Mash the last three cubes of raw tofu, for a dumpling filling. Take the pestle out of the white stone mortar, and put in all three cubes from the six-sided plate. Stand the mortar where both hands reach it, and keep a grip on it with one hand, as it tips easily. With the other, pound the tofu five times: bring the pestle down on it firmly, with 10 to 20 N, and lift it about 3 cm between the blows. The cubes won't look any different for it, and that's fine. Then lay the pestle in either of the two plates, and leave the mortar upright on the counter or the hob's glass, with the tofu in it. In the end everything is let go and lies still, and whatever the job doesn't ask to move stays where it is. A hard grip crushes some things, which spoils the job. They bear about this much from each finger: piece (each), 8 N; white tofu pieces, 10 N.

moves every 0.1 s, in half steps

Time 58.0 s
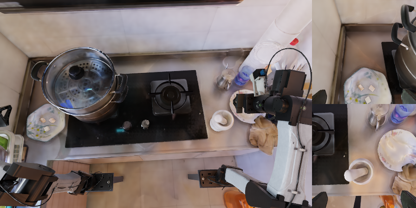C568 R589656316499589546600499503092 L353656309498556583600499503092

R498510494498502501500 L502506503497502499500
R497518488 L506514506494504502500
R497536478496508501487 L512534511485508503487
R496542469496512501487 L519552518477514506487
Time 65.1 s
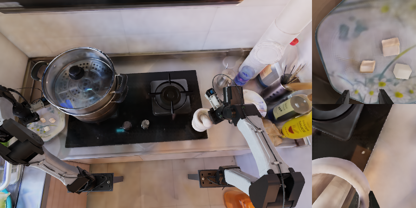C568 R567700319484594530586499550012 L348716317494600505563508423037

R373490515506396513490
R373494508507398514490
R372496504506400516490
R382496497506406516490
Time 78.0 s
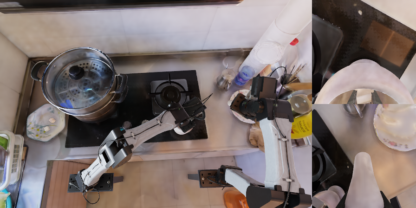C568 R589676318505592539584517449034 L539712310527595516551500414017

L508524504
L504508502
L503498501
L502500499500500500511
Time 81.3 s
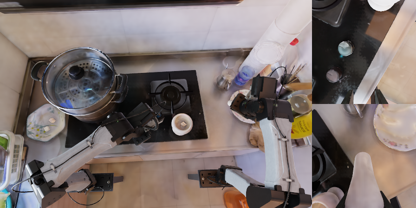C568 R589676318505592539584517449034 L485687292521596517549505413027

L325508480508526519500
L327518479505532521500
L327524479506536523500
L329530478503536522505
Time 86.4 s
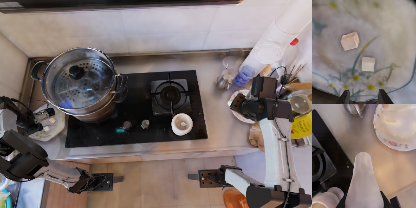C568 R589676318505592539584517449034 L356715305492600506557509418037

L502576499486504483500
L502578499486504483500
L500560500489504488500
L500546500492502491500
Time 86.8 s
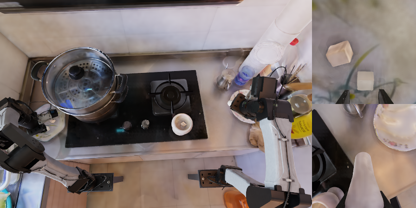C568 R589676318505592539584517449034 L356724305499600500556501417037

L502536499493502493495
L502532496496502493495
L502532496496502493495
L504532495496502493495
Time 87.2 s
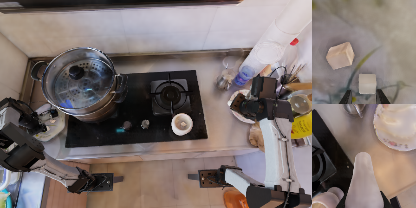C568 R589676318505592539584517449034 L356725306499600500556501417030

L504532495494502494495
L506532494493502493495
L506532491493502493495
L504530492493502493495
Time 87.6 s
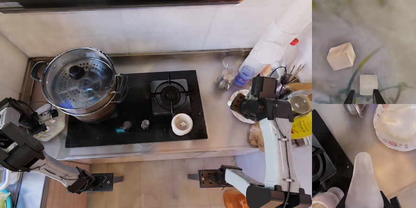C568 R589676318505592539584517449034 L356726306499600500556500417022

L506528494493502493495
L504522495494502494495
L504518495497500495495
L504518495
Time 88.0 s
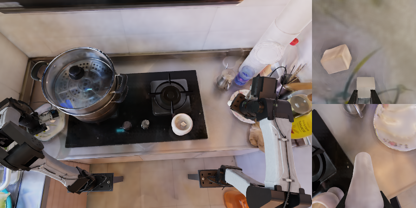C568 R589676318505592539584517449034 L356726306500600499555499417016

L506518494
L506518494
L506510494499500498500
L506502494
L504480495505500504500
L504460495508500509500
L504440495513500513500
L502422496516500516500
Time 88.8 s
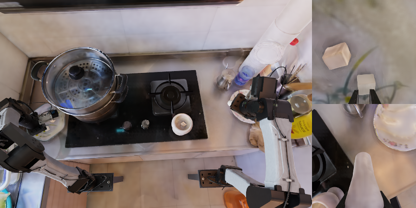C568 R589676318505592539584517449034 L356723306498600501555503416015

L502426499514500514500
L503442498511500512500
L506466494506500506500
L506476491
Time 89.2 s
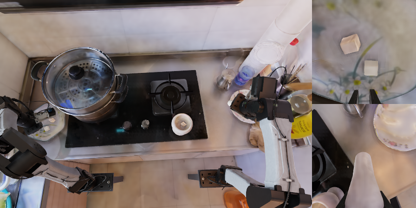C568 R589676318505592539584517449034 L355717307493600506555509417015

L506480491
L507480493
L509480492
L507480493
L506482494
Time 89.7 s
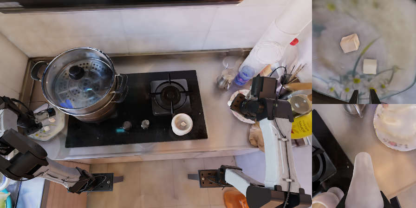C568 R589676318505592539584517449034 L355715306492599507554511417015

L503488498
L503498498
hold
hold
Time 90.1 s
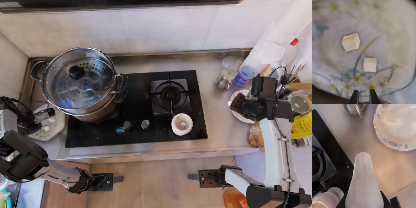C568 R589676318505592539584517449034 L356715306491599508554512417015

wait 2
L500504500
L502508499499500498500
L503518498495498496514
L503526498493498493514
L501540497491498489513
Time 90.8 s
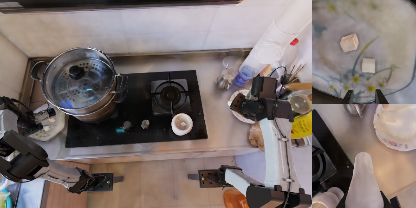C568 R589676318505592539584517449034 L356715306492599507554511417030

L499552498488498489507
L500562500486500486500
L498558501487500487500
L495548503489498491500
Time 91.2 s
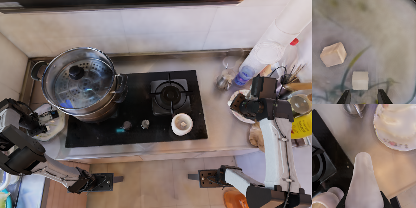C568 R589676318505592539584517449034 L358724304499600500555501416035

L495538503493498493500
L492526506
L488522508
L489518509
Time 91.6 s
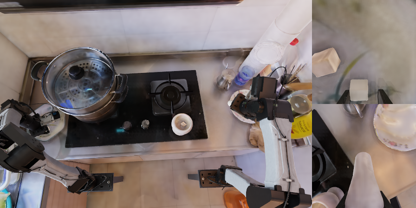C568 R589676318505592539584517449034 L358727304501600498555498416035

L488514511
L488510511
L488510511
L489512509
L488512511
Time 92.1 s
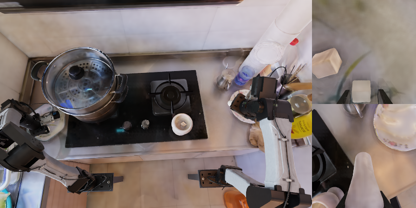C568 R589676318505592539584517449034 L357727304502600498555497416035

L493510507
L495504503
L497500502
hold
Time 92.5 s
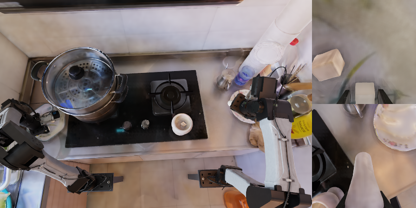C568 R589676318505592539584517449034 L357728305502600498555497416035

hold
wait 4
L500500500501500502495
L501500502501500502495
L503500498500500500495
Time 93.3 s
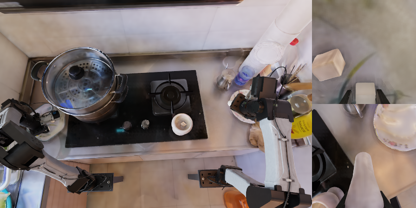C568 R589676318505592539584517449034 L357728305502600498555497417031

L501500497500500500495
L501500497500500500495
L501500497500500500495
L502500499500500500495
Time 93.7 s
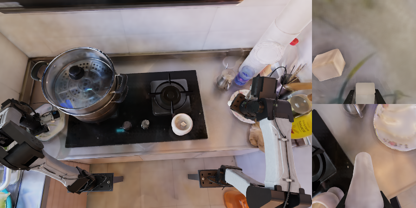C568 R589676318505592539584517449033 L357728305502600498555497417022

L502500499500500500495
L502500499500500500495
L501500497500500500495
L502502499
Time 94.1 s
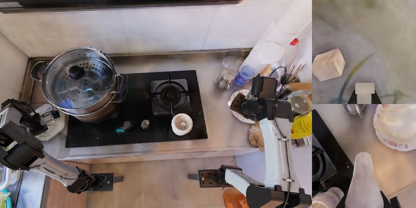C568 R589676318505592539584517449033 L357728305502600498555497417016

L503502498
hold
L502500496
L504496495
L506492494501500502500
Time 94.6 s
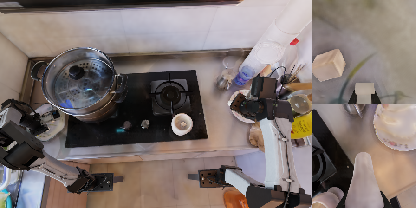C568 R589676318505592539584517449033 L357728305501600498555498417016

L505476497504502507500
L503458498509502511500
L497434502513500515500
L486414512518500519500
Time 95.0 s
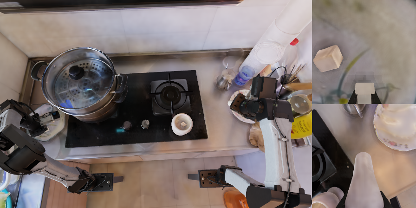C568 R589676318505592539584517449033 L358723304497600502555503417016

L489422509516500516500
L495440503509500511500
L497464499504500507500
L498476501
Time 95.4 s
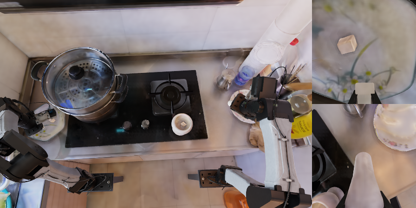C568 R589676318505592538584517449033 L356716305492599507555511417016

L498480501
L497482499
L497482499
L497482499
L497484499
L496488501
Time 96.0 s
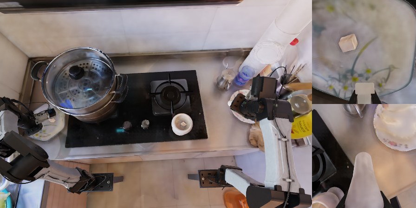C568 R589676318505592538584517449033 L357715305491599508555512417016

L496494501
L497496502
L497496502
L497496502
L497496502
L497496502
L497496502
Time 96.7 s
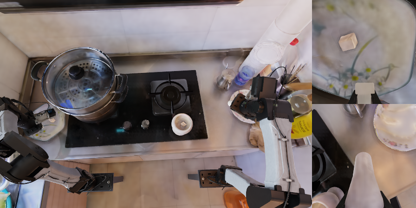C568 R589676318505592538584517449033 L356714305491599508555512417016

L497496502
hold
hold
hold
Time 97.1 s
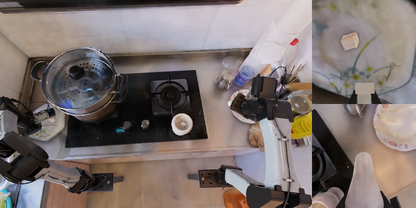C568 R589676318505592538584517449033 L356714305490599508555512417016

hold
L499496491
L497492481
L508484458498502497500
L519480434495504496500
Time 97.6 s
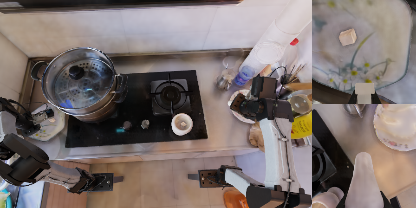C568 R589676318505592538584517449033 L356711302490599508555512418016

L550480409492512496500
L578484394490520492500
L611488399491530494500
L628492414496536498500
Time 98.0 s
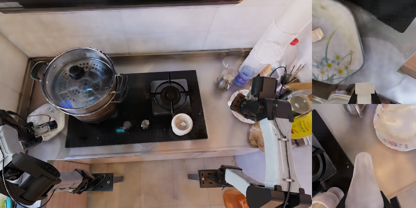C568 R589676318505592538584517449033 L369704287491599506549510413016

L647496442499542498500
L657500469500546500500
L667504494499550496500
L671506503499548491500
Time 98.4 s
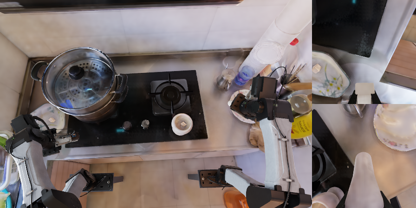C568 R589676318505592538584517449033 L395700283491599512522514403016

L674504511497540488500
L674502511496532486500
L670494509494518484500
L666486507495506482500
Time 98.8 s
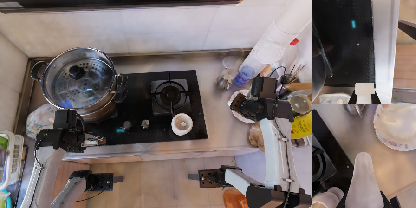C568 R589676318505592538584517449033 L426697286500599514493514401016

L661470510498488479500
L661466510497476478500
L663468509493462476500
L663472509490452475500
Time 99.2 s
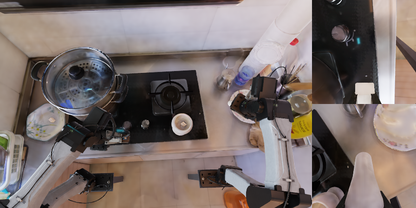C568 R589676318505592538584517449033 L453690287510598516496517401016

L662480512488444475500
L665484519489442473500
L666496528488442475500
L667508533487446477500
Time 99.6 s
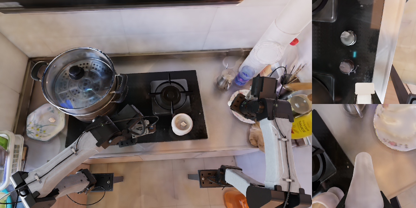C568 R589676318505592538584517449033 L481685291520596518520514403016

L668524539487452480500
L669536543486458483500
L667540547489466483500
L665542548492470484500
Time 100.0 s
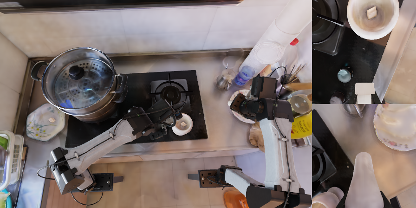C568 R589676318505592538584517449033 L510688299527594519539507408016

L646540542493476486500
L627538535492480488500
L591534524493482493500
L564532513492486496500
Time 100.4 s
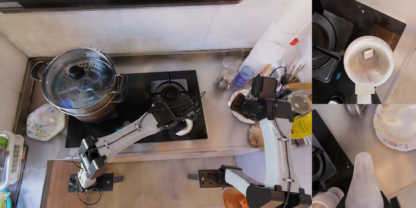C568 R589676318505592538584517449033 L529691306533592520548502412016

L536532503493490500500
L519530497494494502500
L511532495493498504500
L510532493496500505500
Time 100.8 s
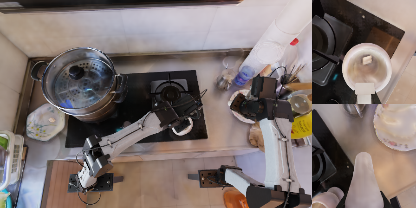C568 R589676318505592538584517449033 L531690306534592521551501414016

L510532493496502505500
L510534493496502505500
L507530496496502505500
L506520498
